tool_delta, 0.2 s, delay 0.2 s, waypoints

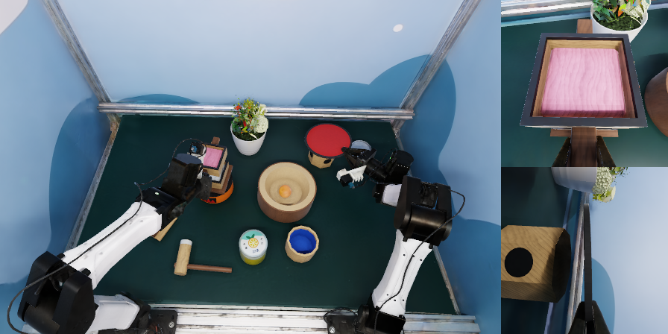R 331 788 605, -68 8 73, -9 -100 3, 5. L -138 729 461, 18 65 74, 97 -1 -23, 20. Camera 901, 1 83 56, 100 -1 0

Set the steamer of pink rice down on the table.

R504482503502501505495 L500500500500500500480
